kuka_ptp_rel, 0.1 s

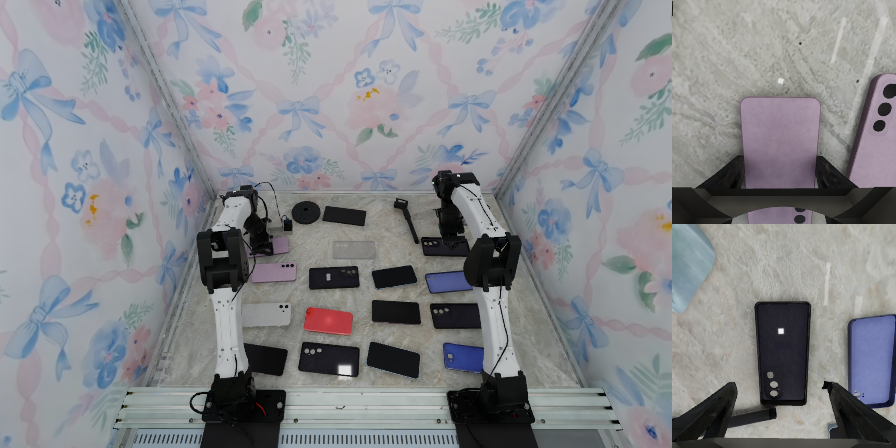R joints 5 148 146 -89 14 97, 488 -301 74, 0 -25 -97, -100 3 0, 91. L joints 6 142 122 -68 14 86, 487 311 17, 4 -25 -97, -99 -17 0, 70. Camera -117 75 885, 63 0 -78, 0 -100 0

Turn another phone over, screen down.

R: PTP_REL {A1 -0.40, A2 -0.30, A3 -2.95, A4 2.75, A5 0.07, A6 -0.48}
R: GRIP(91.9)
L: PTP_REL {A1 -0.07, A2 -0.11, A3 0.61, A4 -0.67, A5 -0.04, A6 -0.07}
L: GRIP(92.2)
